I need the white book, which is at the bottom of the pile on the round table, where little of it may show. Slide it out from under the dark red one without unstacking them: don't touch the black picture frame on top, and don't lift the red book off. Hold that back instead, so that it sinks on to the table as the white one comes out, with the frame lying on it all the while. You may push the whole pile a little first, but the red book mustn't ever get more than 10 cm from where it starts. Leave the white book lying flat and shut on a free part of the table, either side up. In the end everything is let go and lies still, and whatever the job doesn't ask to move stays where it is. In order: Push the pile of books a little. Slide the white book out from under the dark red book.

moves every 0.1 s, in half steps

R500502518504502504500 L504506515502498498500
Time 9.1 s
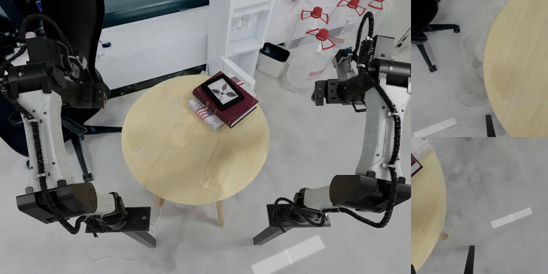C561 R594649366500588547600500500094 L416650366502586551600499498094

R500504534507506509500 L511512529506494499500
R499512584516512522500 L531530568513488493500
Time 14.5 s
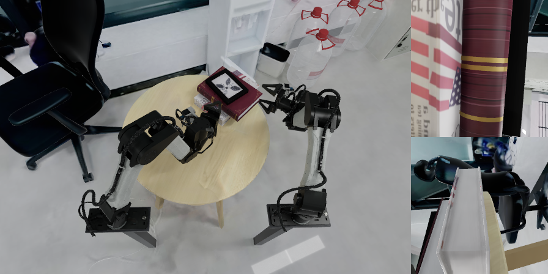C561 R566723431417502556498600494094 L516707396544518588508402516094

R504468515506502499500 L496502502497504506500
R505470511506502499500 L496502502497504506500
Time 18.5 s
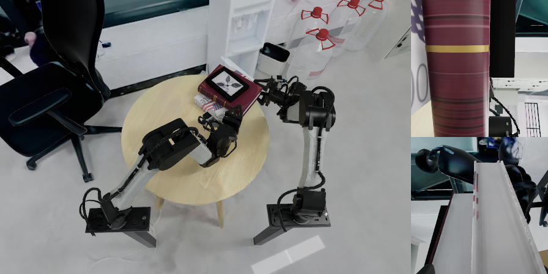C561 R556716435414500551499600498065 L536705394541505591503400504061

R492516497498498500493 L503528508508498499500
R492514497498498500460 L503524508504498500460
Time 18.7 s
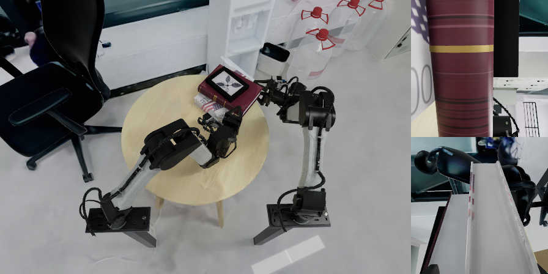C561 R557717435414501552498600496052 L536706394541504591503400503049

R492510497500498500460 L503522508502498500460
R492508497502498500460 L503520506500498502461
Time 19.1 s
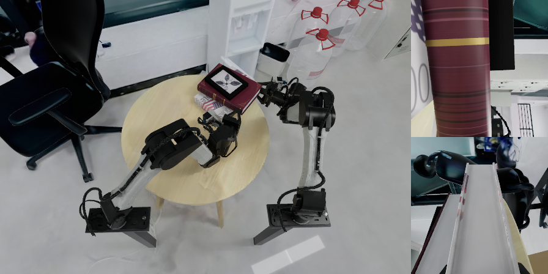C561 R557718436415501553498600495040 L536704395539500592500400500000

R487500492504494500461 L502536502495500508500
R487500490502494500490 L502532500495500509500
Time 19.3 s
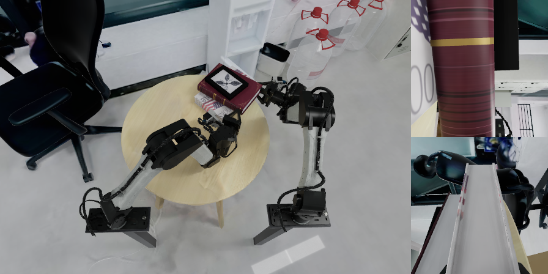C561 R557718436415501553498600495040 L536705395539500592500400500000

R487500490502494500490 L502528500495500508500
R487500490502494500490 L500526498495500508500
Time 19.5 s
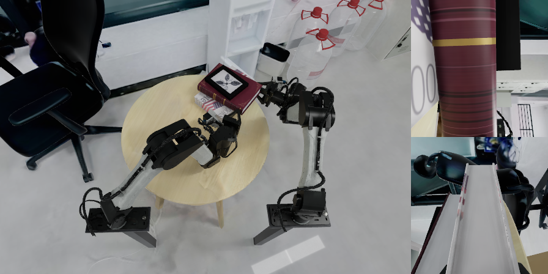C561 R557718436416501554498600496040 L536705395539500592499400500000

R487500490502494500490 L500526498495502508500
R487500490502494500490 L500526498493502509500
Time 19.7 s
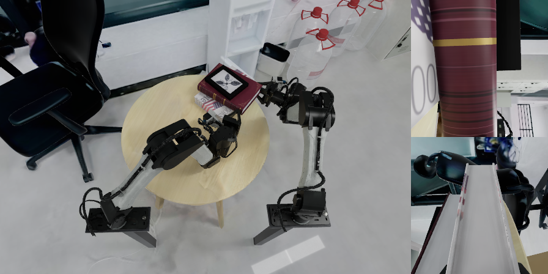C561 R557718436416501554498600496040 L536705395539500592499400500000

R487500490502494500490 L500524498493500509500
R494502495502494500490 L497518490491500511500
R500502500502494500490 L492512481487500513500
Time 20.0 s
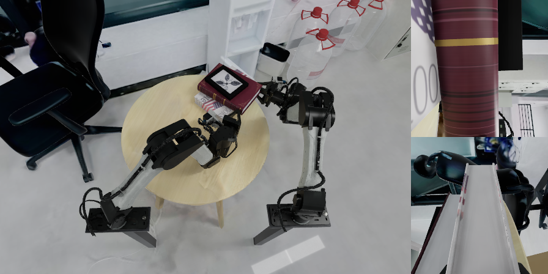C561 R557718436416501554499600496040 L536706395539500592500400500000

R500502500502494500490 L491510475478500514530
R500502498500494500490 L489492471477500511530
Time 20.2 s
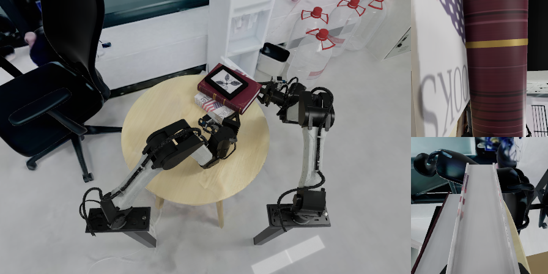C561 R557719436415501553499600497040 L535711395538510592508401507020

L491470475477500505540
L497458475480500500536
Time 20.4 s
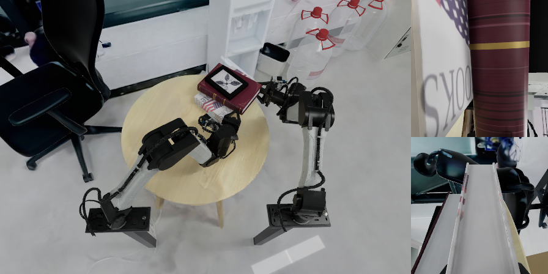C561 R557719436415501553499600497040 L534710394538515591511401512049

L499468476484500498540
L501484476488500499530
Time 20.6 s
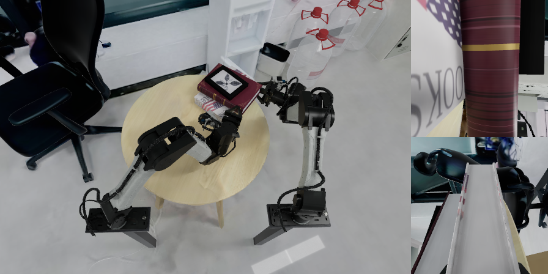C561 R557719436415501552499600497040 L534710394537519591512402516078

L504488478492500497517
L508480481496502496506
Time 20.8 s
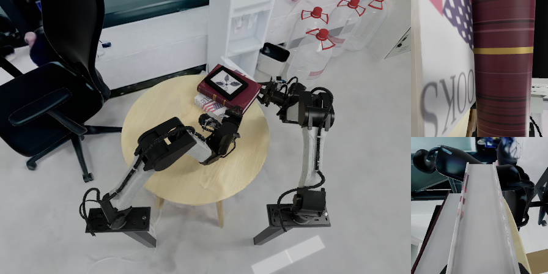C561 R557719436414500551499600497040 L534711394537522590513403518088

L512476487499502492500
R504502502 L515474494501500492500
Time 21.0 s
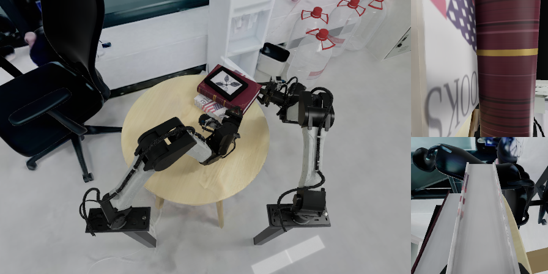C561 R557719435413500550499600497040 L534712393537523590514403519089

R506502505 L518474500501500490500
R504500502 L521478508501500490500
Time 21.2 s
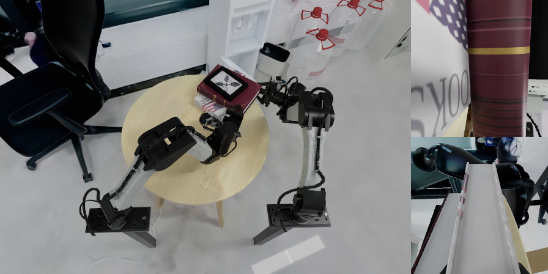C561 R556719436413500550499600497040 L535710394537521590513402518089

R504502502 L521486514499500492500
L518498520
